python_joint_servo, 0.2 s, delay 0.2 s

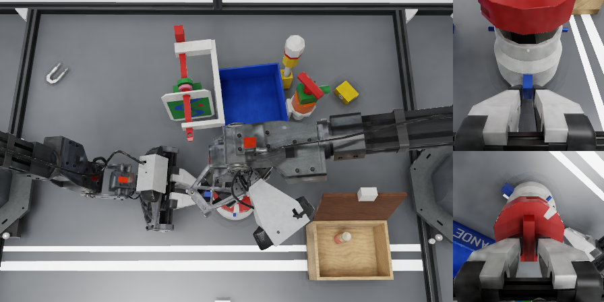R joints 1 21 -6 0 78 -126, -16 -27 144, 1 0 -100, -62 79 -1, 12. L joints -1 19 52 1 -42 -1, -13 34 42, -3 -87 -49, -100 3 0, 10. Camera -158 -16 821, 29 1 -96, 0 -100 -1
right.servo_j([0.011, 0.368, -0.106, -0.005, 1.355, -2.200])
right.gripper.move(0.012)
left.servo_j([-0.024, 0.326, 0.915, 0.013, -0.725, -0.009])
left.gripper.move(0.010)

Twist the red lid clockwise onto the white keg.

right.servo_j([0.016, 0.371, -0.087, -0.012, 1.324, -2.193])
right.gripper.move(0.000)
left.servo_j([-0.026, 0.326, 0.914, 0.010, -0.723, -0.009])
left.gripper.move(0.000)
